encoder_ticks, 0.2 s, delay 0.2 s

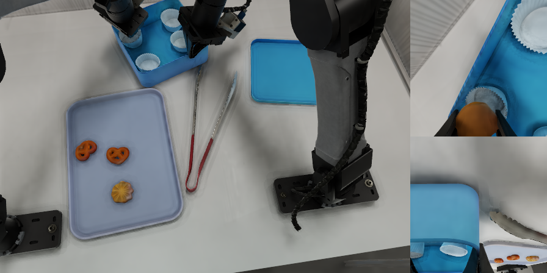R joints 25 122 94 -61 -20 94, 347 -86 56, -13 32 -94, -93 -36 0, 2. L joints -34 129 104 -45 -16 12, 452 59 57, 42 5 -90, -61 -72 -32, 42. Camera -100 -52 597, 40 -6 -92, -14 -99 0
2331,3437,3115,1359,1816,3113,2,1658,3521,3234,1537,1867,2181,42

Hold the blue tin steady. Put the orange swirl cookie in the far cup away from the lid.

2331,3437,3116,1363,1816,3116,0,1652,3517,3214,1555,1858,2166,57
